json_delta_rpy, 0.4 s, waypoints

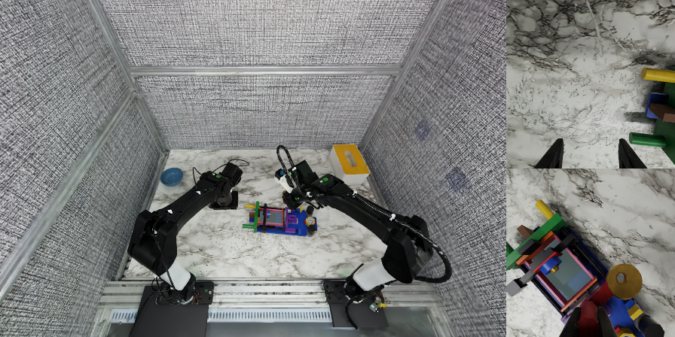R 303 -78 170, 35 33 -88, 66 -75 -2, 14. L 299 165 130, 24 1 -97, 1 -100 -1, 43. Camera -138 52 897, 64 0 -77, 0 -100 -1

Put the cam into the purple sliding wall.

{"right": {"position": {"x": -92.6, "y": -24.7, "z": -52.1}, "rotation": {"roll": 2.3, "pitch": -2.4, "yaw": -2.9}, "grip": 0.00}, "left": {"grip": 0.47}}
